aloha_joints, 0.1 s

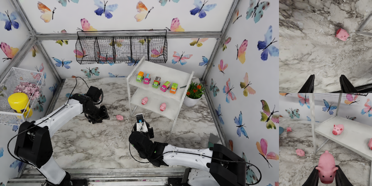R joints 65 75 35 10 55 19, 265 -74 182, 95 9 -30, 12 -99 10, 26. L joints -23 98 76 -54 13 -38, 321 136 118, 13 -30 -95, 22 -92 32, 42. Camera -122 -61 893, 63 -1 -77, -1 -100 0
[-0.393, 1.716, 1.329, -0.940, 0.232, -0.666, 0.48, 1.132, 1.304, 0.616, 0.170, 0.952, 0.325, 0.29]

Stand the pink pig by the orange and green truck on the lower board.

[-0.346, 1.620, 1.197, -0.719, 0.189, -0.499, 0.60, 1.116, 1.243, 0.656, -0.100, 1.100, 0.528, 0.25]
